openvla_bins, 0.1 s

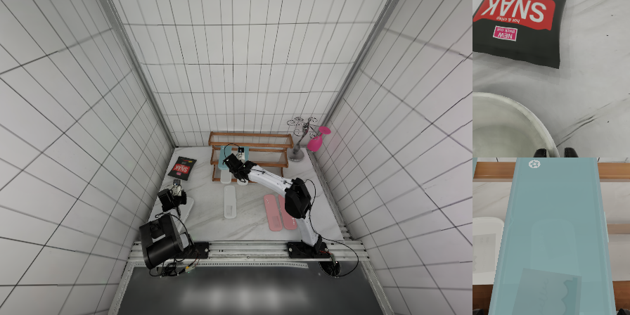R 32 46 903, 10 -17 98, 100 4 -9, 86. L -337 209 904, -5 -28 96, 100 6 7, 12. Camera 889, 0 -65 -76

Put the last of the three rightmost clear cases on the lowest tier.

128 132 117 128 128 129 239 128 120 119 128 128 128 0
